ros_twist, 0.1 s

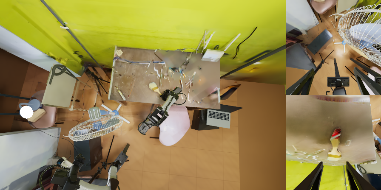R 54 -554 74, 46 -8 -88, 15 99 -1, 55. L 269 279 309, 44 1 -90, 3 -100 0, 93. Camera 73 -265 1254, 11 -14 -98, -80 -60 0

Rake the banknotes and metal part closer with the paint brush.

right_twist: {linear: {x: 0.000, y: 0.000, z: 0.000}, angular: {x: -0.02, y: 0.01, z: 0.00}}
right_gripper: {position: 0.056}
left_twist: {linear: {x: 0.000, y: 0.000, z: 0.000}, angular: {x: 0.00, y: 0.00, z: 0.00}}
left_gripper: {position: 0.093}
